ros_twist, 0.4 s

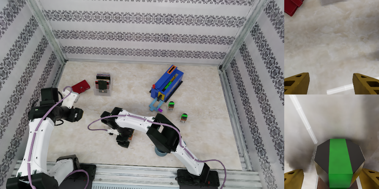R 182 50 13, -7 -21 -98, 97 -25 -1, 64. L 248 317 183, 48 -12 -87, -25 -97 0, 50. Camera -121 -27 954, 53 2 -85, 5 -100 1

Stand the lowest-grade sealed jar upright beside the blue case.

right_twist: {linear: {x: -0.001, y: 0.002, z: 0.000}, angular: {x: 0.01, y: 0.01, z: 0.00}}
right_gripper: {position: 0.021}
left_twist: {linear: {x: 0.000, y: 0.000, z: 0.000}, angular: {x: 0.00, y: 0.00, z: 0.00}}
left_gripper: {position: 0.050}
